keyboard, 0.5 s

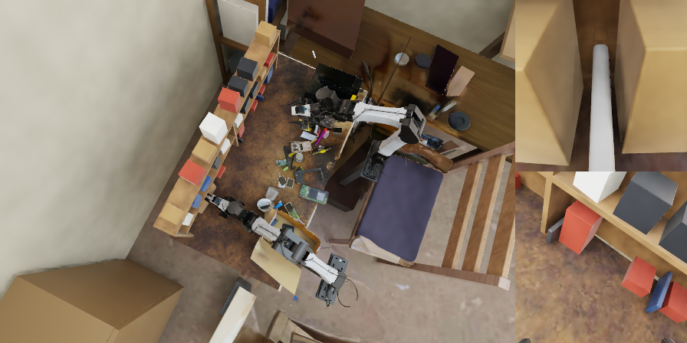R 150 1105 543, -87 49 10, -8 -34 94, 74. L -209 1301 177, -81 40 43, 47 0 88, 12. Camera 1325, 0 97 24, 100 0 0

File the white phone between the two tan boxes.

R> x1 L> a1 s2 x12
